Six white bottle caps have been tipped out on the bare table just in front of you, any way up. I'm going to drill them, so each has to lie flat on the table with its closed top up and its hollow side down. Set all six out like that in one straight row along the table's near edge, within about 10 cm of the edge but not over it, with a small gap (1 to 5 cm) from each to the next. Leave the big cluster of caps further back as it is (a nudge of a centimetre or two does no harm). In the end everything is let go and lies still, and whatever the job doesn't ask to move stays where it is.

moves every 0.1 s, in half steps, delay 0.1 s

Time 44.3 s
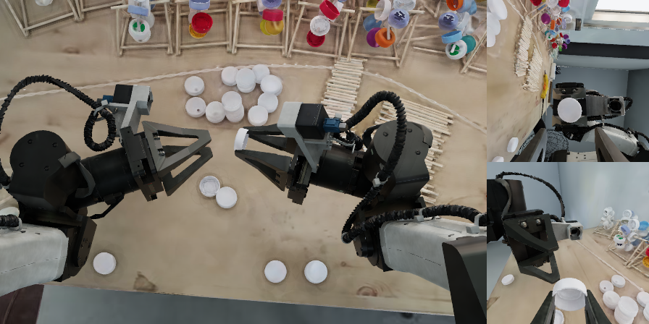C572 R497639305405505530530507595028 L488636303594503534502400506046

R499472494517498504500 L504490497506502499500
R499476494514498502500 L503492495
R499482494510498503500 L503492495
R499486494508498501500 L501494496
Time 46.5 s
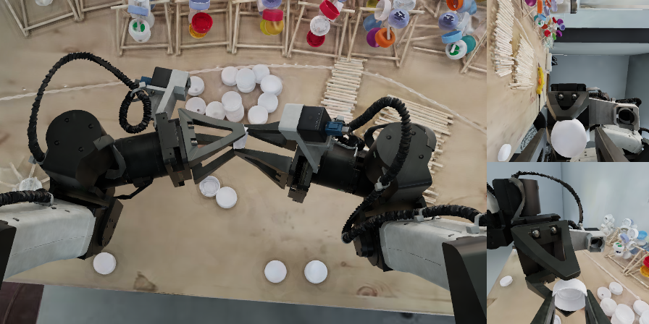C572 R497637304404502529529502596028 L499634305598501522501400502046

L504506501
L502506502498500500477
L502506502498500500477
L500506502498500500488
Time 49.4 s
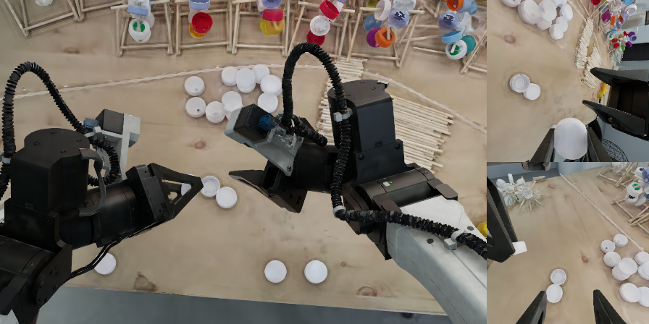C572 R496646301424559528535501594045 L482643289567563540565424510028

R492532501485506452500 L437538452491480562500
R494540501483506452500 L433536453493478562500
R496544501483508450500 L430534451493478562500
R496542501483508450500 L429532452492474560500
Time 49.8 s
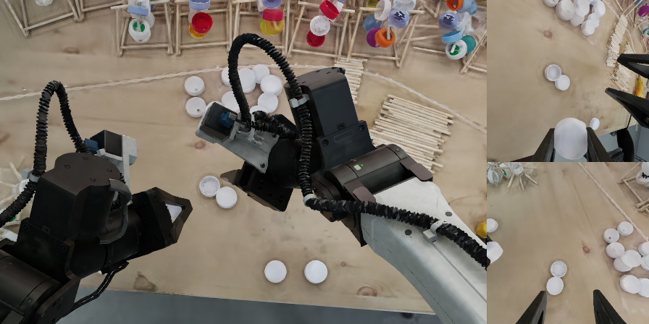C572 R494649300439576525536498593045 L478648283546578542582445514028

R494538501483508450500 L425530454494472559500
R496536503483510452500 L421528457496470559500
R498538500481512452500 L419526457497470561500
R500542498481512450500 L417522459497468561500
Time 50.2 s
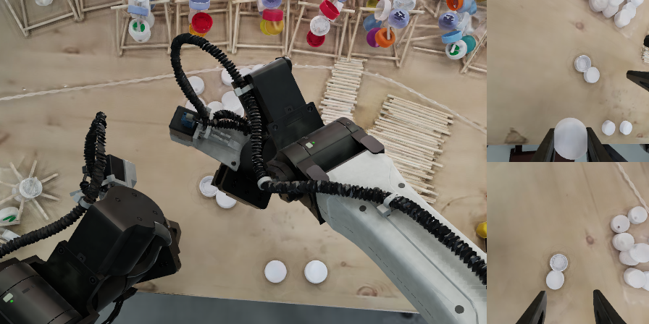C572 R491653300458588520535496593045 L473652276522587544592467520028

R497544496481512450500 L417526459497468563500
R497548494481512450500 L414530460499466565500
R501548494482512456500 L423538468502470554500
R503546493485510462500 L434538479506474542500
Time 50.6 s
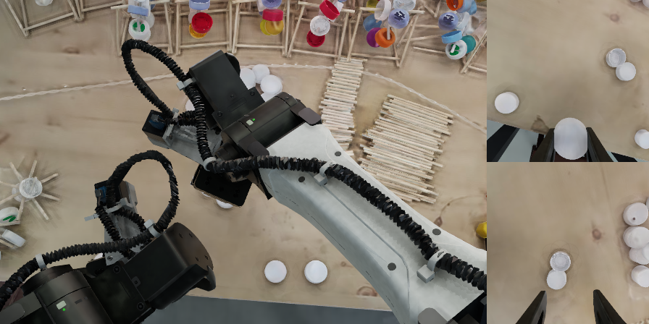C572 R488658300477596514536495593045 L468657271496591542595491529028

R505540495485510468500 L444536488508478531500
R505534495488508473500 L445540485506482527500
R501530496491506479500 L452538489503486522500
R501528496492506483500 L461530493504490514500
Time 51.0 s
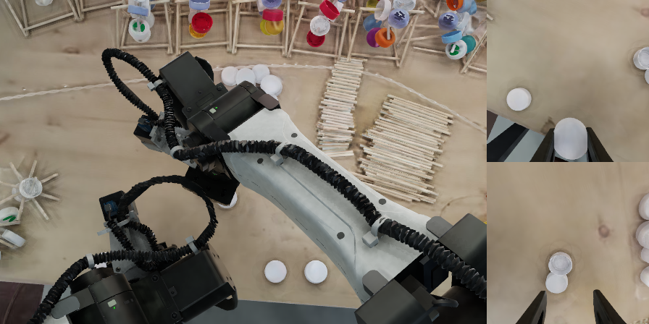C572 R489662300488599509537496593045 L466662270485589543594499535028

R500526498492506485500 L465524497506492511500
R498526498494504487500 L467524497504494512500
R498526498494504489500 L467526495504494512500
R495526497494504489500 L467528495502496512500
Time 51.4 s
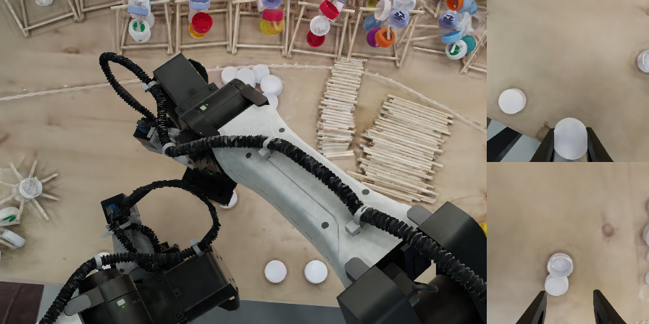C572 R489664300491599508537496593045 L467665271486588545593496537028

R495524497494504489500 L465524493502496514500
R496520499495504491500 L463516493502496514500
R498516498495504491500 L460512491500496514500
R500514498495504493500 L458510490500496516500
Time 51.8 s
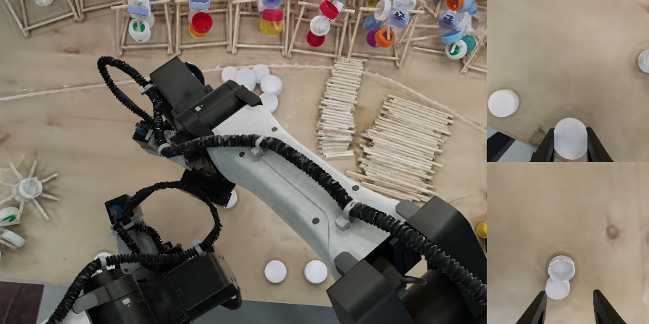C572 R488665300492599507537497593045 L468666272488588546593494537028

R500514498497504492500 L456512488500496516500
R500516498497504492500 L456512488499496518500
R500516498495504493500 L456512488499496518500
R500516498495504493500 L456510488499496518500
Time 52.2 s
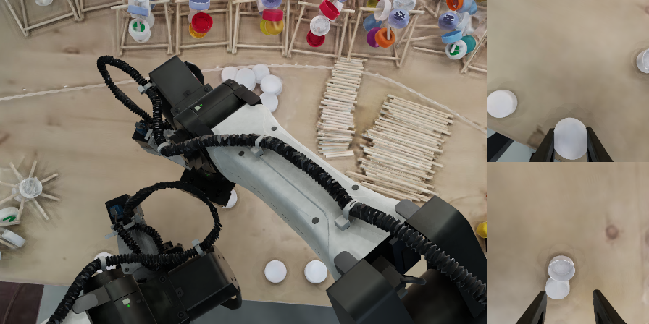C572 R488665300492599507537497593045 L468667272488588546593494537028

R500516498497504492500 L456508488500496516500
R500516498497504492500 L456508488500496516500
R500516498497504492500 L456508488500496516500
R500516498495504493500 L456508488500496516500
R500516498495504493500 L456508488500496516500
R500512498497504492500 L456508488500496516500
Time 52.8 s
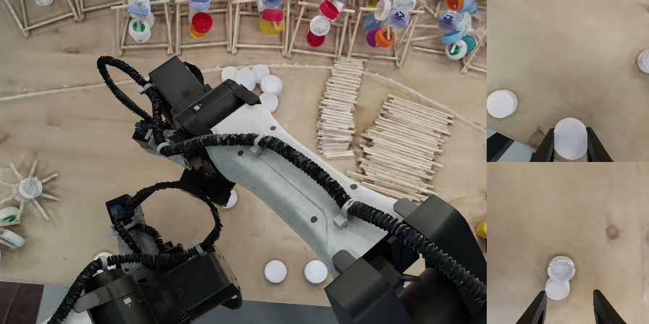C572 R488666300493600506537497593045 L467667272487588546593494537028

R500508498497504494500 L464506489500498514500
R498508498497502494500 L473502492499498510500
R498508498497502494500 L481498493499500508500
R498508498497502494500 L485498492497500507500
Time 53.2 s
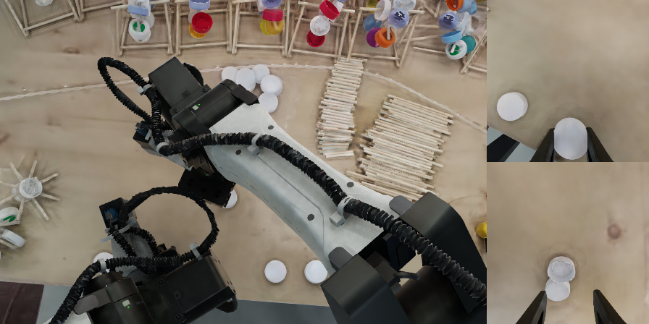C572 R488666300494600506537497593045 L465668271483587547592497538028

R498508498497502494500 L485500492497500507500
R498508498497502494500 L485500492497500507500
R500508498497502494500 L487500492
R500510498497502494500 L487500492
R500510498497502494500 L487500492
R500510498497502494500 L487500492
R500510498497502494500 L487500492497500507500
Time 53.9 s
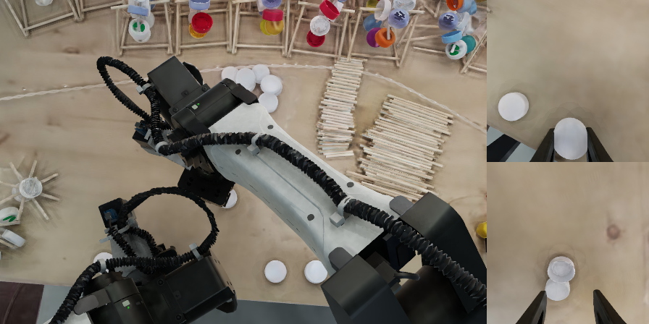C572 R488666300494600506537497593045 L464668271483587546592498538028

R500510498497502494500 L487500494
R500508498 L492498497
R500504498 L493498497
L496498499
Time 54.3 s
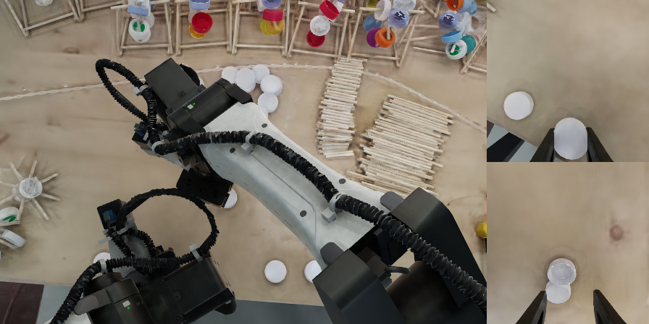C572 R488667299496600505538497593045 L463668271481587546592500538028

L496498499
L496498499
L496498499
hold
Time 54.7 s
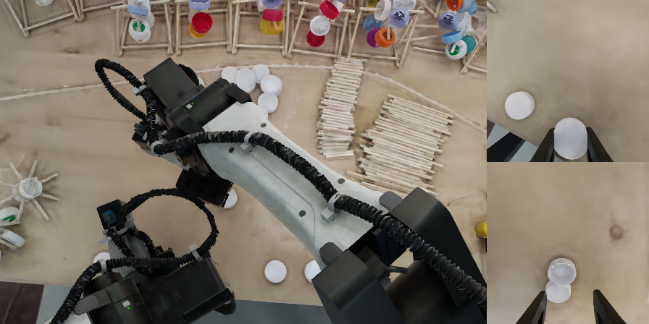C572 R488667299496600505538497592045 L463668270481587546592500538028

hold
R495512497498498498500 L498508500
R489522495495498497500 L498518502
R487532494495496495500 L498528502498498502500
R489536493493496495500 L503532506
R495528495495498495500 L509530509
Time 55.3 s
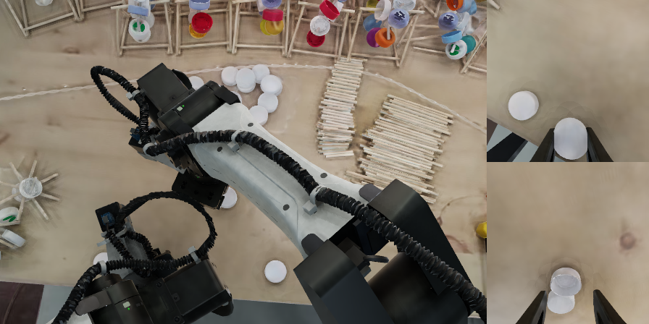C572 R486672298499600502536499593045 L462670270479587544592503538028

R498522500 L511526509
R500512502 L513518508
R498506502500500500500 L511514509
R498504502 L509510509
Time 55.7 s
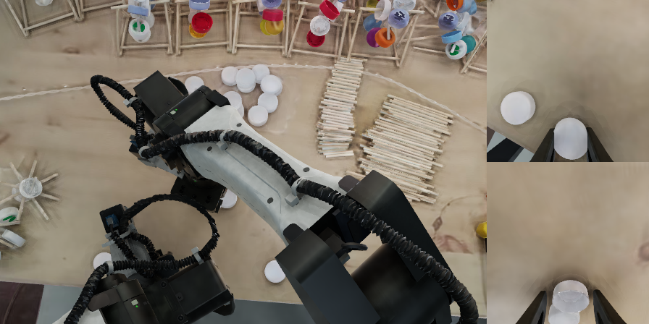C572 R486674298501600500536500593045 L462673270479587544592503538028

R498504502 L509508507
R498502502500500500478 L507508505500500498515
R498502502500500500478 L507508505500500498515
R498502502500500500489 L507508505500500498510
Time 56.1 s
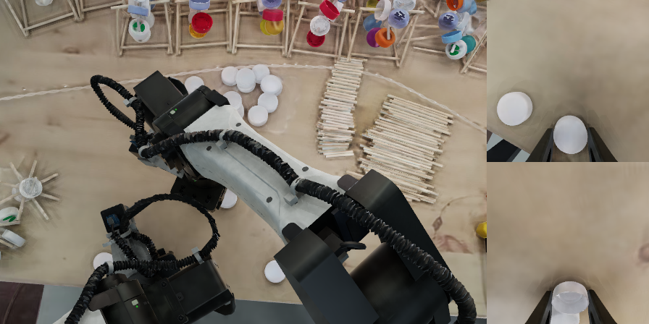C572 R486675298501600500536500593029 L462673270479587545592502538042

R500502500500500500495 L507508505
R500502500500500500495 L507508505
R502502500500500500495 L507508505
R500490500501500506505 L506494501501502492500
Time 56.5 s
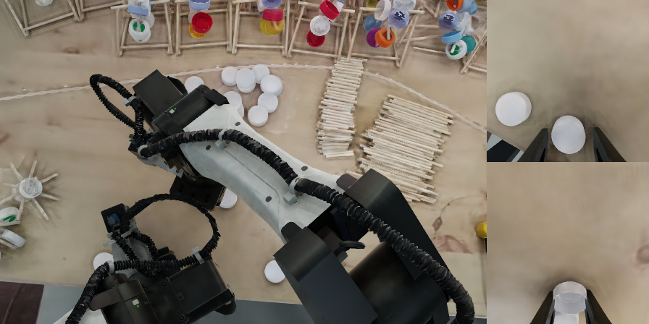C572 R486675298500600500536500593029 L463673270480587545592502538043

R500478500504500514500 L508480497502502486500
R500458500508498525500 L511458492504506471500
R500436502514498538500 L515440490503510461500
R496424503517496548500 L511444492500514460500
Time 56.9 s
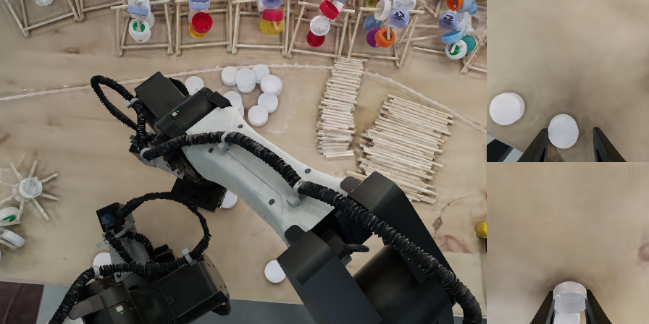C572 R487673296497600501536500593029 L465667272493586550591485538043

R494418517520496558500 L510456497497518462500
R493426521523494559500 L513472504495522462500
R493438521523492559500 L522476511494526460500
R491442520523490561500 L535474517498530456500
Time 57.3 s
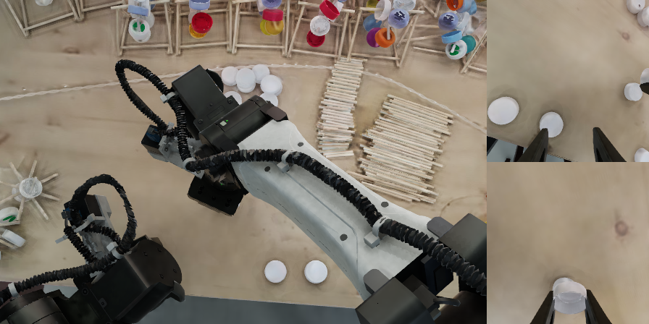C572 R490665297477597508538502592029 L463661274510585551587467537043

R489440520525490563500 L552466525505532449500
R487436522527490563500 L563458531510534444500
R485432524531488564500 L568450535514536441500
R485430524533488564500 L570442539518536439500
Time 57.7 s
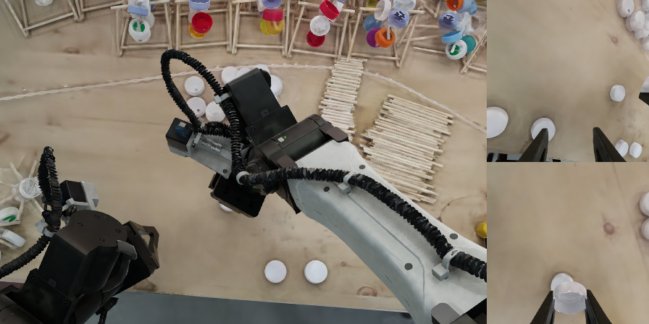C572 R492661298456589513538505592029 L465659278529582550579450535043

R489428524533488564500 L570438541519536437500
R489424522535488564500 L568434541523534436500
R489420522536488566500 L568432541523534436500
R491418520538488565500 L566428541525534436500
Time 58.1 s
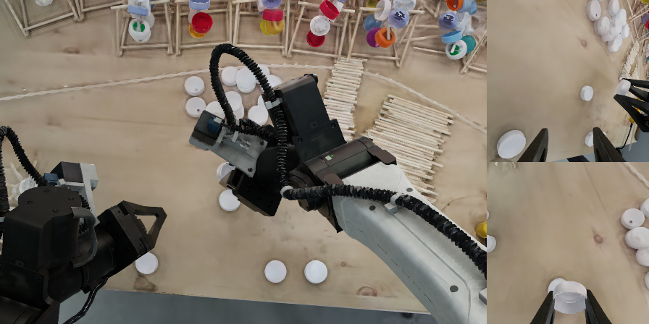C572 R493657299437575520538508592028 L469655284552569550565430530043

R493416519539488565500 L565422543527534436500
R494412517539488565500 L561418544529532435500
R496408515539488565500 L557414543531530435500
R498404514539490565500 L553410543531528435500
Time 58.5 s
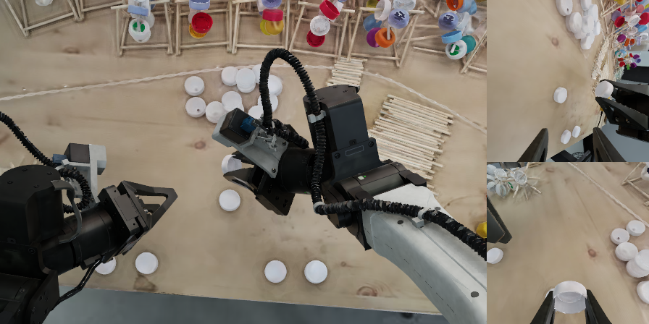C572 R494654301421556525536509593029 L474652290571553547547415524043

R500402512541490563500 L550404541533526435500
R503404508541490563500 L548400540533526437500
R507408505539490561500 L545400536534526439500
R508420501536490554500 L543402532535526447500
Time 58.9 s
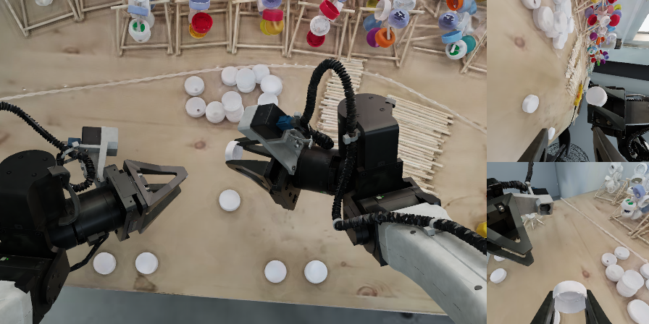C572 R495646304410530531535508594029 L479648297584530545523405521043

R508428497532490544500 L542406524534526455500
R507430493531490536500 L538410515535524463500
R509438489528490526500 L531418506533522473500
R510450486525492519500 L531426502529522480500
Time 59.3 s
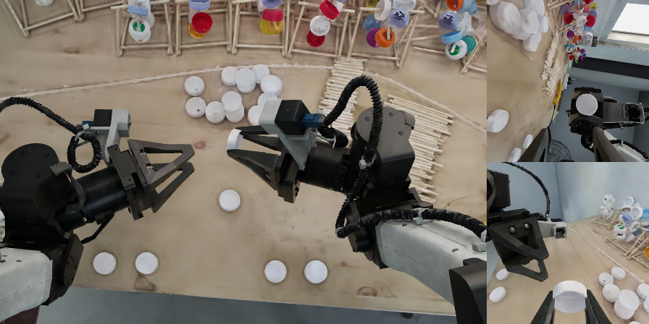C572 R495641306406512531532508594029 L482644302589514544507402517043

R512460484522494515500 L530434500528522486500
R512472482518494512500 L533444501525522488500
R514478482516496510500 L533450503523522491500
R514478482516496510500 L533452503523522491500
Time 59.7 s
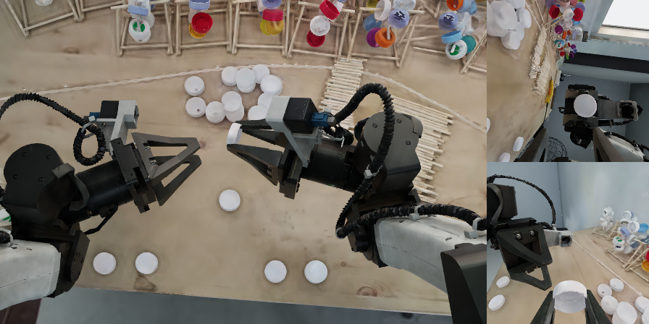C572 R494638306405507531531506595029 L485640303591508541503401513043

R514478484516496510500 L531456502521520491500
R514482484515496508500 L524458497521518493500
R514482482513496504500 L518460496519516493500
R512484482513496504500 L515460494520514495500
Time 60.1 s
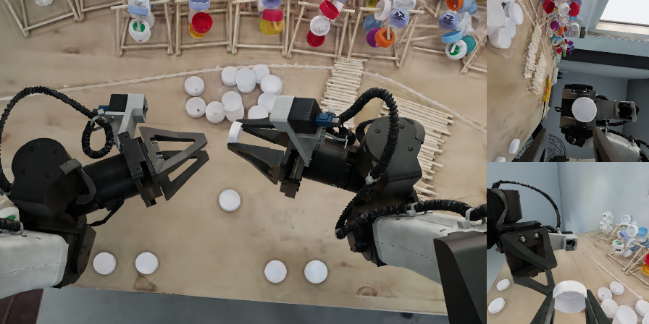C572 R495638307405503530531505595029 L487640304592506538501401512043

R512486482512496502500 L516464496520514495500
R512486482512498502500 L516464496518514496500
R512486482512498502500 L516464496518514496500
R512486482512498502500 L516466496518514497500
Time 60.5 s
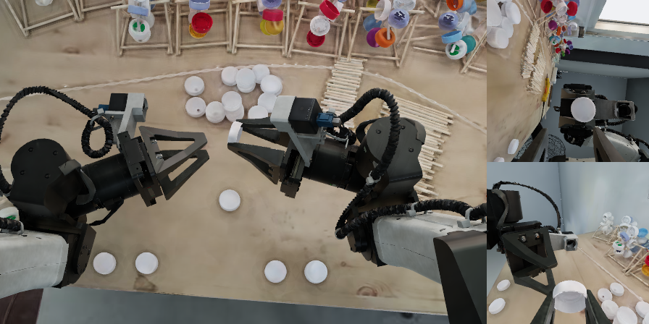C572 R495638306405503530530505595029 L487639304592505538501401511043

R512486482512498502500 L516466496518514497500
R512486484512498502500 L515466494518514497500
R512486482512498502500 L515466494518514497500
R510484486512498502500 L515466494518514497500
R509482489512498502500 L515466494518514497500
